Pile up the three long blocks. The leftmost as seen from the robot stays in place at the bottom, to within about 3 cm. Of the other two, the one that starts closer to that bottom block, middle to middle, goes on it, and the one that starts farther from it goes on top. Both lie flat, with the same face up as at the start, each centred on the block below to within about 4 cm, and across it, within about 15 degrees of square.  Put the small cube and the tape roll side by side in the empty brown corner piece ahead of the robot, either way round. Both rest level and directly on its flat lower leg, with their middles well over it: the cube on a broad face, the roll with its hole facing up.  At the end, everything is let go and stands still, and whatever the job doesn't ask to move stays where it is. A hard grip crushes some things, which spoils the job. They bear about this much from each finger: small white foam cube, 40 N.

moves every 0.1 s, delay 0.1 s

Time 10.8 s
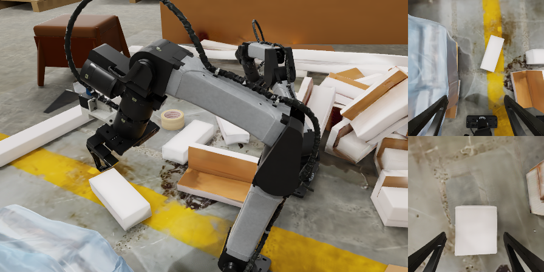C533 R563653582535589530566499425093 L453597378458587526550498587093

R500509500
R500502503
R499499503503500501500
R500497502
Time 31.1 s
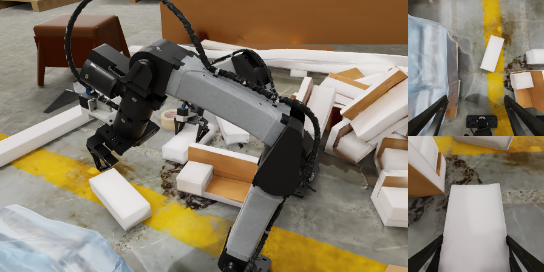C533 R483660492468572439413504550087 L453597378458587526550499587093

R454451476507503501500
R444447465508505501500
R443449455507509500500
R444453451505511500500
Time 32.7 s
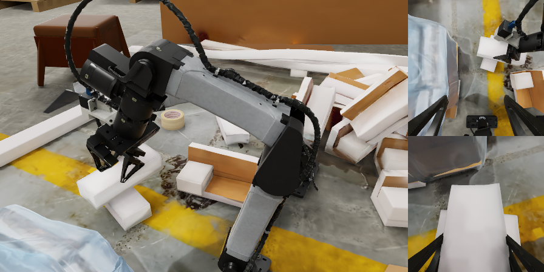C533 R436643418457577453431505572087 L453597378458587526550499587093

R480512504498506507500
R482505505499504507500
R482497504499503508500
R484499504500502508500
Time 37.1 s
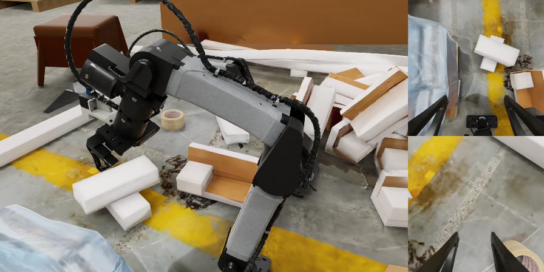C533 R444643510445584496495501600053 L453597378458587526550499587093

R544523557498515493500
R533524537498511494500
R521522521499507496500
R509514509500503498500
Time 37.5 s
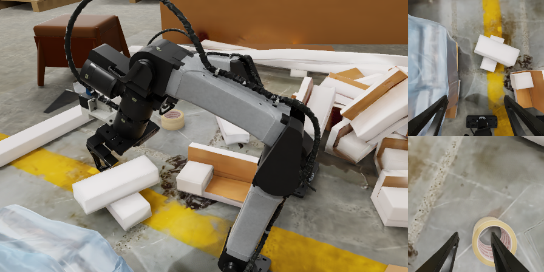C533 R458650529451587504512503599053 L453597378458587526550499587093

R499504500
R496496500
R496496499
R497496499
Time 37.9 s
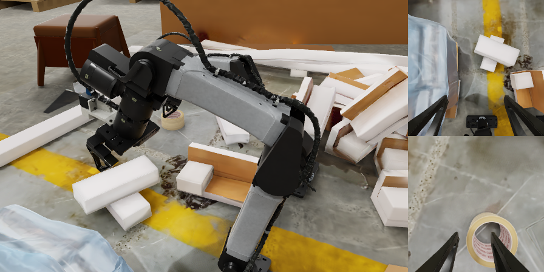C533 R460653530453588504514503599053 L453597378458587526550499587093

R497496499
R497497498
R498497498
R500497498
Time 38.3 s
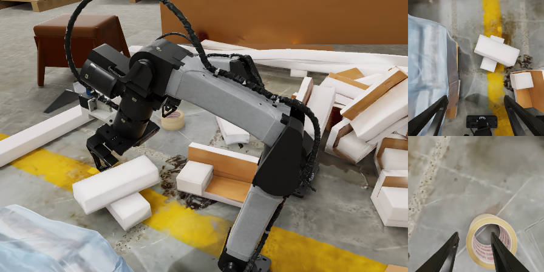C533 R459653530453588504514502599053 L453597378458587526550499587093

R501496499
R501496500
R500493501
R500492501
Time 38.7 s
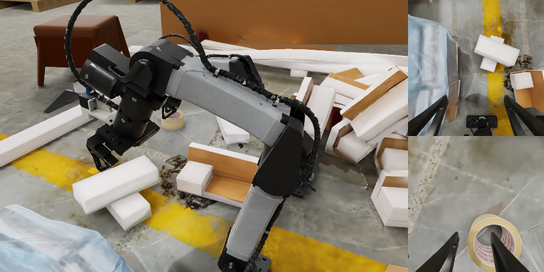C533 R459654530453588504513503599053 L453597378458587526550499587093

R500493501
R500493501
R500493501
R500494501
R500496501
hold
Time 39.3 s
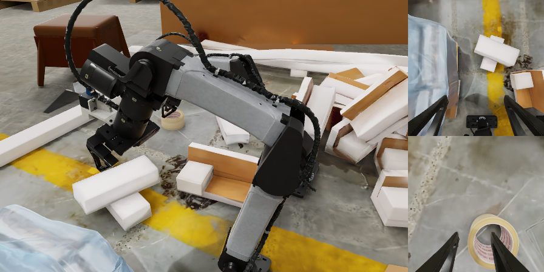C533 R459653530452588504513502599053 L453597378458587526550499587093

hold
hold
R501506496
R502511492
R502520493
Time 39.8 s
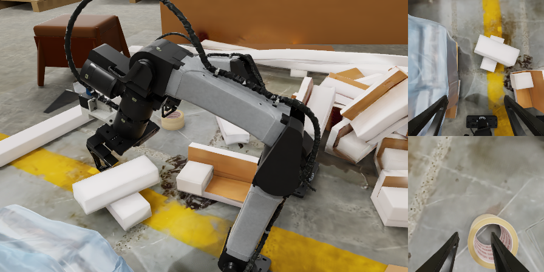C533 R459653530452588504514502599053 L453597378458587526550499587093

R499525496
R495526499
R495525500
R495517500
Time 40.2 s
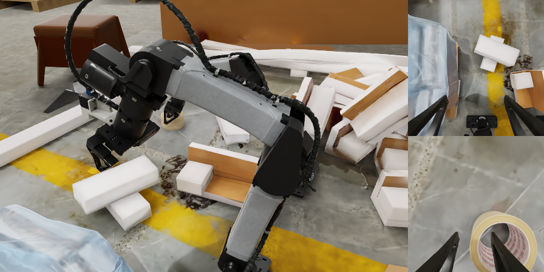C533 R461660528453588504514503599053 L453597378458587526550499587093

R495512500
R497510499500500501495
R498508498500500500495
R499508497499499499491
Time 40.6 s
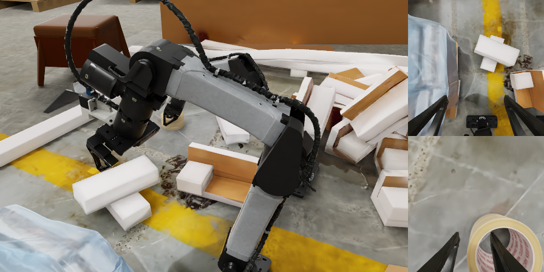C533 R460662529452587505514502599050 L453597378458587526550499587093

R499507497499499499491
R499507497499499499491
R499507497499499499491
R499507497499499499491
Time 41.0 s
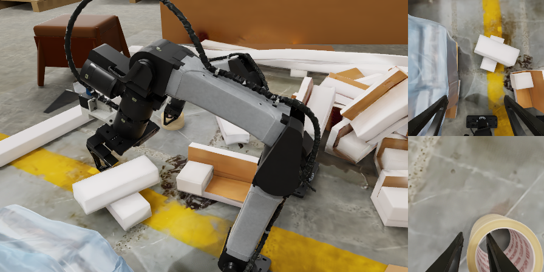C533 R460662529452587505514502599037 L453597378458587526550499587093

R500507498499500499491
R500507498499500499491
R500507498499499499491
R500506498499499499491
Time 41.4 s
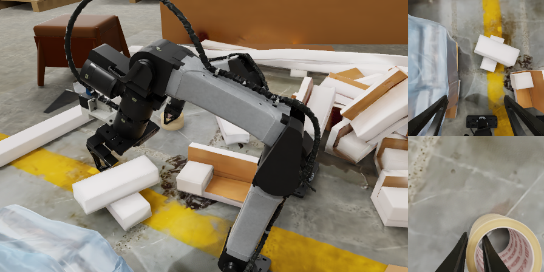C533 R460662529452587506514501599024 L453597378458587526550499587093

R500506498499499499491
R500506498499500500491
R500506498499500499492
R500506498499500499495
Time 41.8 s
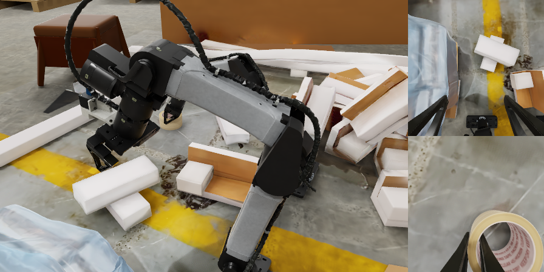C533 R460662528452587506514501599018 L453597378458587526550499587093

R500506498499500499495
R500496497499500499506
R499486495
R495475479497501499500
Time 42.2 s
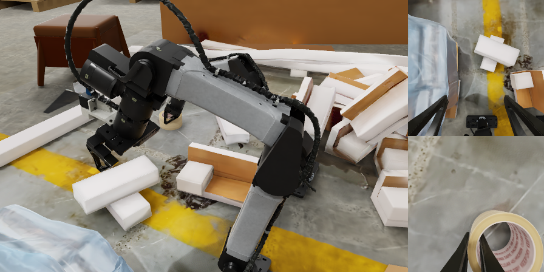C533 R460662528452587505514502599018 L453597378458587526550499587093

R492464463495501498500
R489453443493503498500
R489441430492504498500
R494431424493506499500
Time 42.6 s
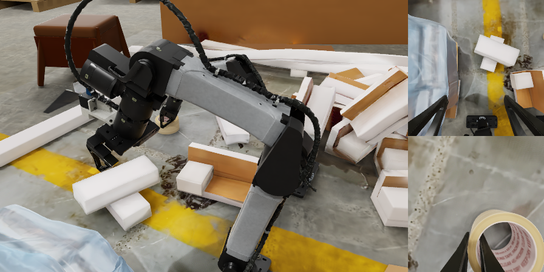C533 R456661516457590499514508599018 L453597378458587526550499587093

R499423425494508500500
R507421430495510500500
R514427433496511499500
R522436433495512497500
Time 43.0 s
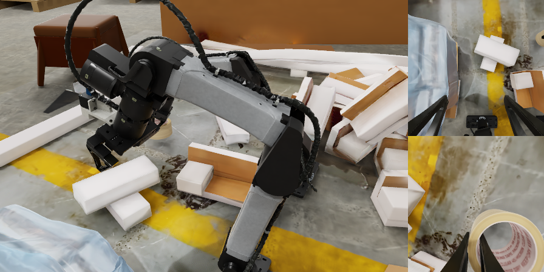C533 R453647488461591491515516598018 L453597378458587526550499587093

R528443432495512495500
R536448432495512494500
R540450433496512494500
R547452436496512494500
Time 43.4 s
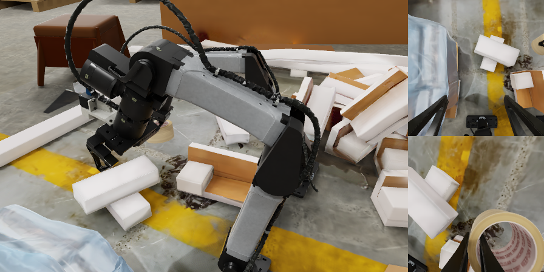C533 R458635462466593487521521596018 L453597378458587526550499587093

R551453438497513494500
R557459442498514493500
R561463445499515493500
R567472450501516492500
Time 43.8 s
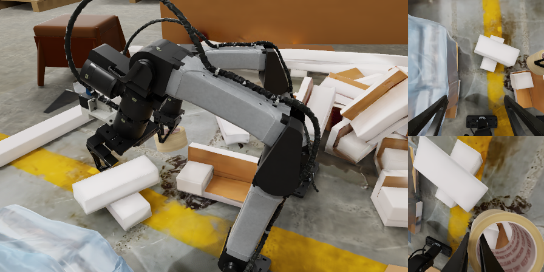C533 R471626437474595483527524593017 L453597378458587526550499587093

R570478454503517492500
R572491462507519493500
R571501468510520495500
R559520483516522501500
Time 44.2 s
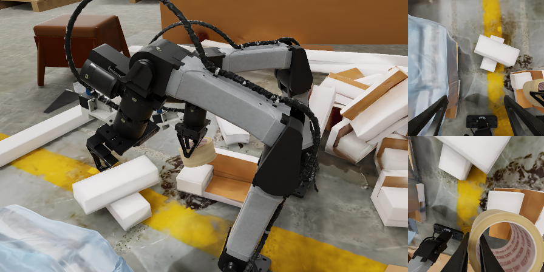C533 R492625416484598487537518591017 L453597378458587526550499587093

R543532495521524509500
R518543511524524520500
R497546519525523530500
R483531523520520533500
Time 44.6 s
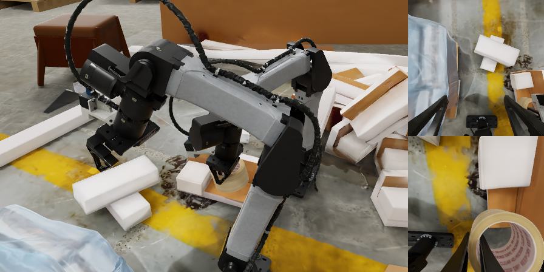C533 R511643410487598511548497588017 L453597378458587526550499587093

R475513521515516533500
R472492515509512528500
R477484512506508521500
R484481511504505515500
